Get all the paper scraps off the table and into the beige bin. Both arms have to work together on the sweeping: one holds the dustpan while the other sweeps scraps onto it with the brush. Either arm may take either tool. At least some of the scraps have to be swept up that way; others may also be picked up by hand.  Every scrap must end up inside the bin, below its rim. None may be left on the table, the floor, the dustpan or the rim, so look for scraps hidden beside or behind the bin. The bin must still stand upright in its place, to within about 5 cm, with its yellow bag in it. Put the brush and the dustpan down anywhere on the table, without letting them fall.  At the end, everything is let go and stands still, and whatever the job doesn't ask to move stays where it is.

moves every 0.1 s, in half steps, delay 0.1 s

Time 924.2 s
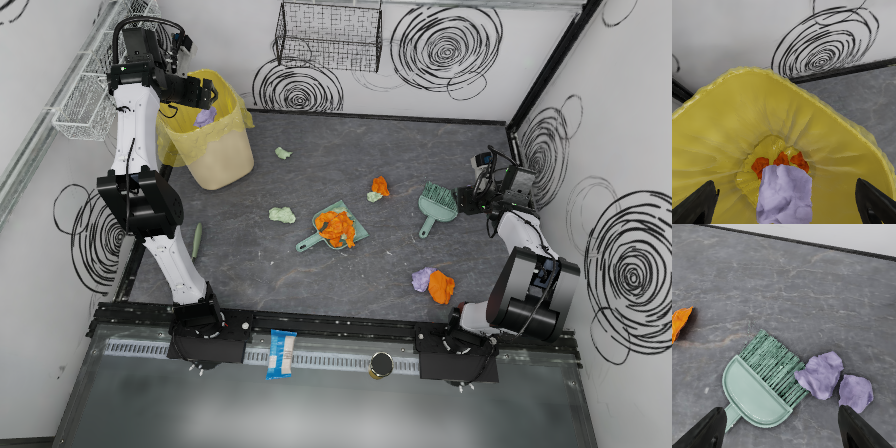C561 R584704391484565574598499522072 L409662433519570568596500474088

L539440474512496495500
L565418450516496497500
L610420414514504501500
L630432389510508503500
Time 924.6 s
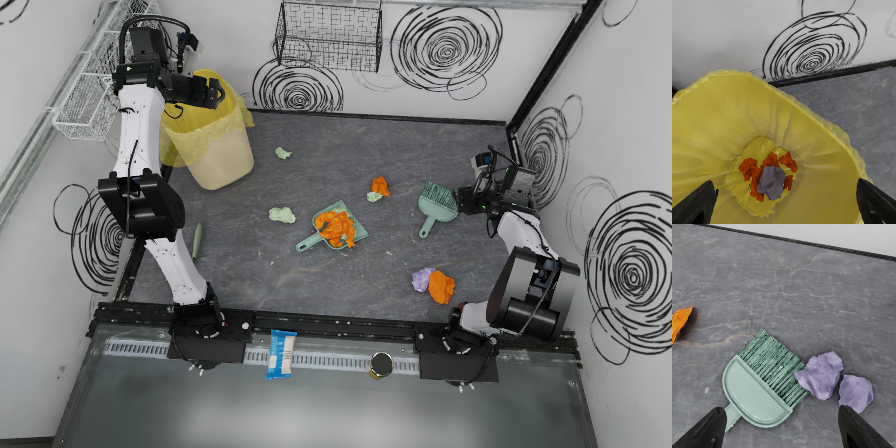C561 R584704391484565574598499522072 L417659430522570568596497473089

L636466381506524508500
L634502387503534510500
L615560396495556512500
L603596404493574516500
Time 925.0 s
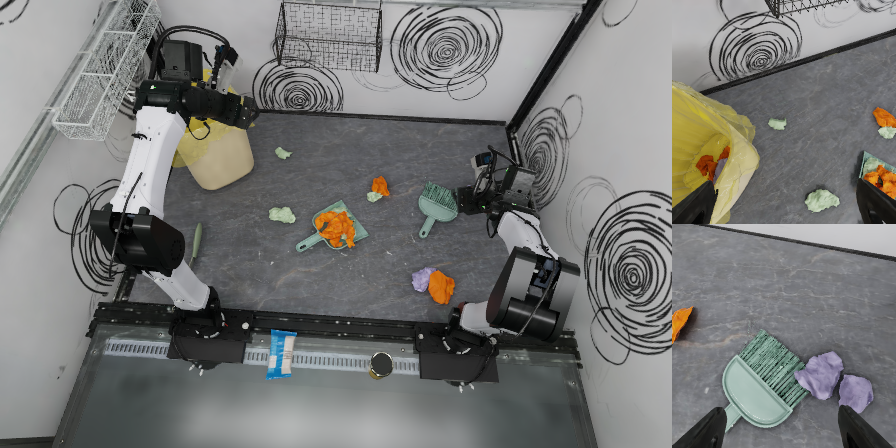C561 R584704391484565574598499522072 L443655410533570563589499455089

L564630427493586520500
L537646444495594524500
L526654455499600526500
L528666462499606526500
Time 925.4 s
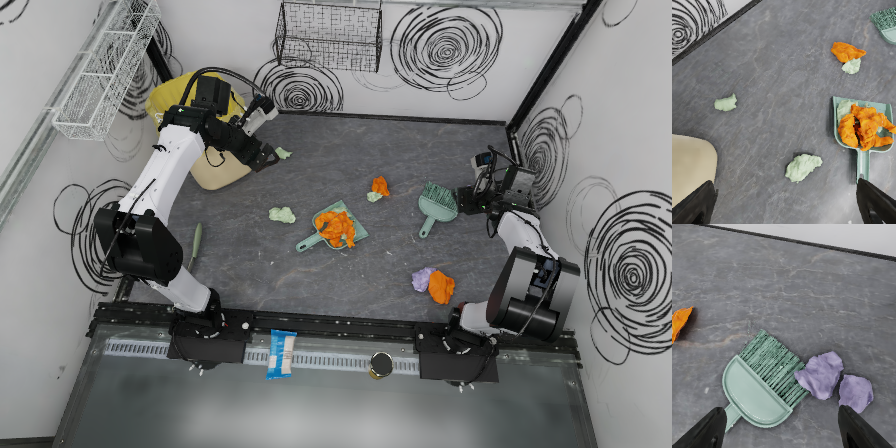C561 R584704391484565574598499522072 L454680397547581536559501419089

L528678466500604530500
L528676468504602530500
L527664473507590526500
L523658477509576524500
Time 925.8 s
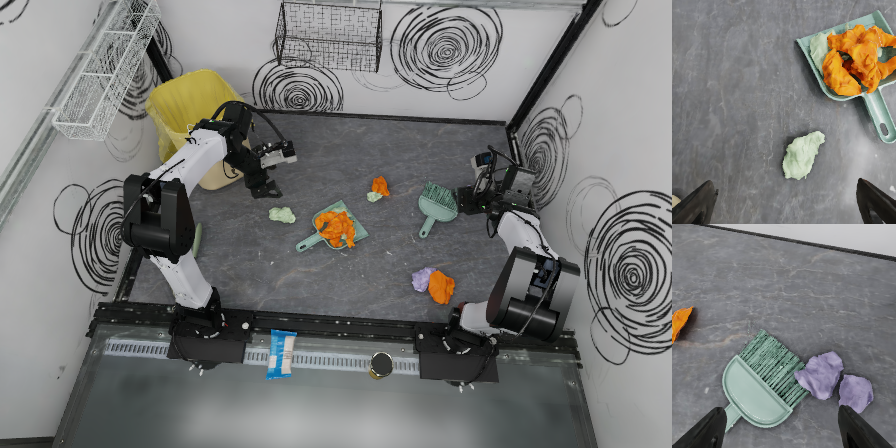C561 R584704391484565574598499522072 L458705393547588511520501402089

L507646480505550518500
L493636480501530512500
L485602485498514508500
L485576487498506506500
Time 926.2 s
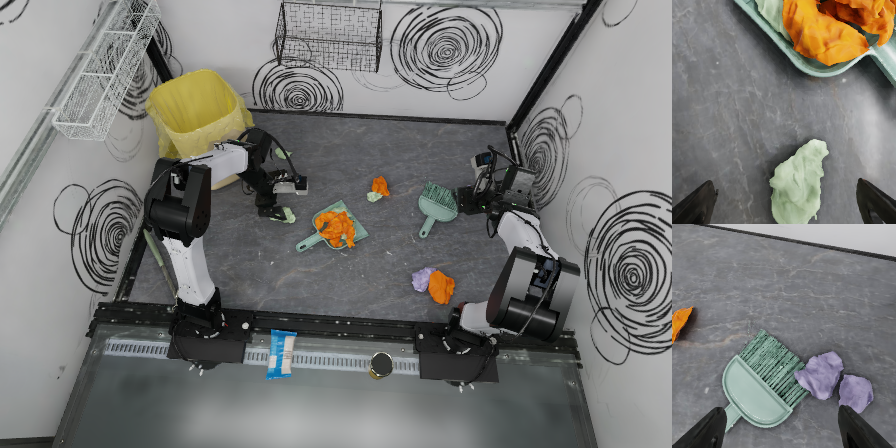C561 R584704391484565574598499522072 L461729389542591498493501400089

L486548493
L485536491
L483532487494498504500
L483530483492498504500
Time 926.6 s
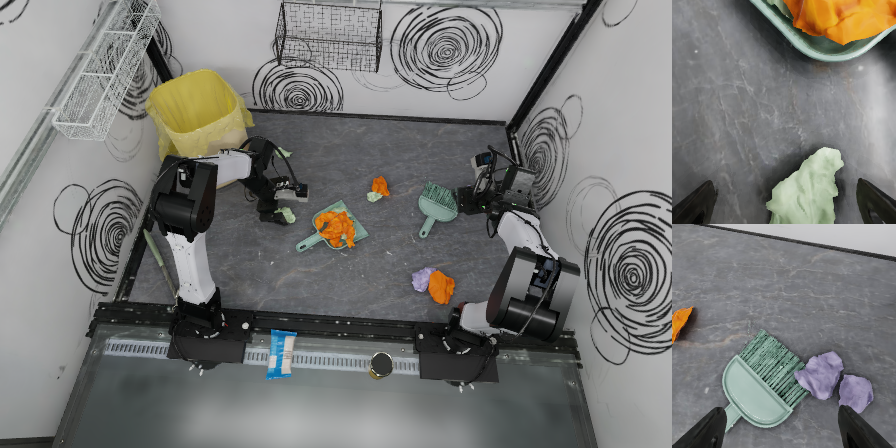C561 R584704391484565574598499522072 L461733390543590500492504400089

L483526479490498505500
L485522479490498505500
L485520477490498505500
L485520477490498505500
